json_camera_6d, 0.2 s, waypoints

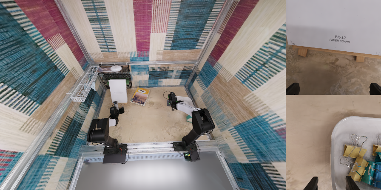R 316 81 961, 22 -2 98, 98 -2 -22, 35. L -268 136 951, -6 -40 92, 99 -12 2, 89. Camera 901, -2 -63 -78
{"right": {"position": [0.316, 0.081, 0.961], "rotation": [-0.020, -1.000, -0.018, 0.976, -0.016, -0.216], "gripper": 0.035}, "left": {"position": [-0.268, 0.136, 0.951], "rotation": [-0.099, -0.910, -0.403, 0.993, -0.116, 0.019], "gripper": 0.089}}

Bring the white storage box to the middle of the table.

{"right": {"position": [0.324, 0.074, 1.005], "rotation": [-0.027, -0.999, -0.037, 0.980, -0.019, -0.198], "gripper": 0.035}, "left": {"position": [-0.268, 0.136, 0.951], "rotation": [-0.099, -0.910, -0.403, 0.993, -0.116, 0.019], "gripper": 0.089}}
